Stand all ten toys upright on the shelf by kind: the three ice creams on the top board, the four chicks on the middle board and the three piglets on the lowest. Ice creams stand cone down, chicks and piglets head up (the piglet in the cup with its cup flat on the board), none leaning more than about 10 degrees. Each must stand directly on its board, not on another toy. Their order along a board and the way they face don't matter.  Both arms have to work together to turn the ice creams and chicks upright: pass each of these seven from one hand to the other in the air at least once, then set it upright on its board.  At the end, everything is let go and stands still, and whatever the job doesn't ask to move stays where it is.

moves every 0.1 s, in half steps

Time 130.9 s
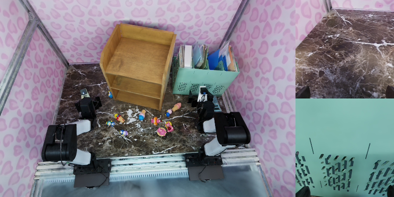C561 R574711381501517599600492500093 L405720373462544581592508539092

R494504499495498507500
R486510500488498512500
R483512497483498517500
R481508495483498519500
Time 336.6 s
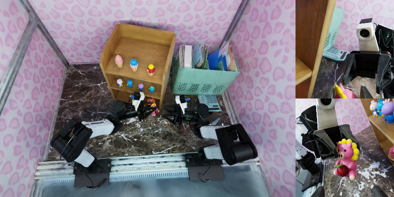C561 R520696340401502517516547587057 L508690345596501528526464410032

R510508488
R502512487494494499500
R502510487496496499500
R502510489496496499500
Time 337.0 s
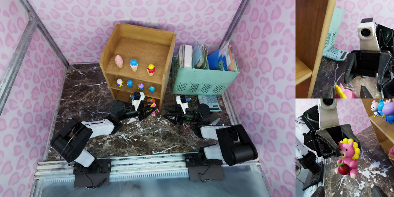C561 R520696339401501516515547587057 L508690345596501528526464410032

R503510491
R501510492
R499508494
R499506496
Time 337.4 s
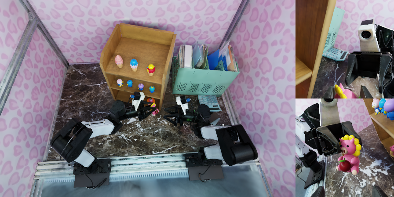C561 R520697338401502515514548586057 L508690345596501528526464410032

hold
hold
hold
hold
L475498508513494502490
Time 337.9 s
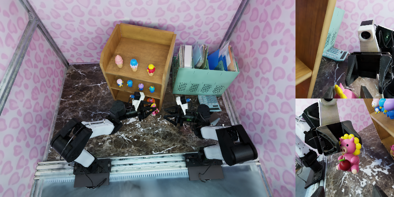C561 R520698338401502515514549586057 L508690345596501528526464410032

L449498519527486503490
L409524538535474512490
L385542551540466517490
L370552557539462524490
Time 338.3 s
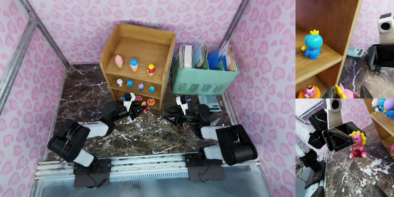C561 R520698338401502515514549586057 L493696351590504543543476413032

L366550556539460528490
L366548558540460530490
L364552558536460532490
L366552568532458533490
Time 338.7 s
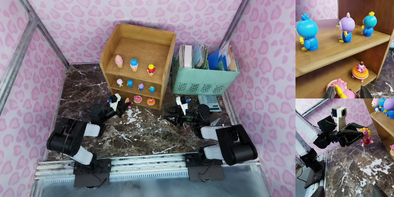C561 R520698338401502515514549586057 L468705362575507566566496425032

L368542578530456533490
L419536571523470526490
L467534567516480520490
L516528568509492506490
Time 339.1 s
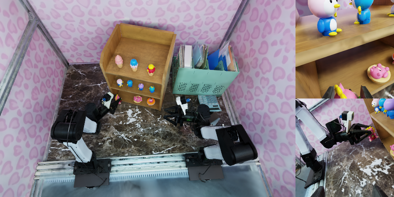C561 R520698338401502515514549586057 L455713372562510578578509438032

L540526568502496498490
L545526561501498496490
L542524554504498497490
L522528535504500499490
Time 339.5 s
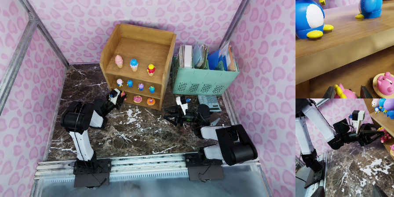C561 R520698338401502515514549586057 L463718380563509577577510437032

L510530521
L499530508
L499528504500500500490
L499522504498500500490
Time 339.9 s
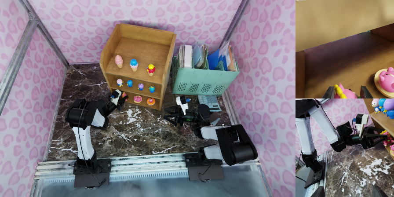C561 R520698338401502515514549586057 L463722381563510577577509437032

L501516504496502501490
L501512504
L503512504
L503512506
L503512504
L501512504
L503512504
L503512504
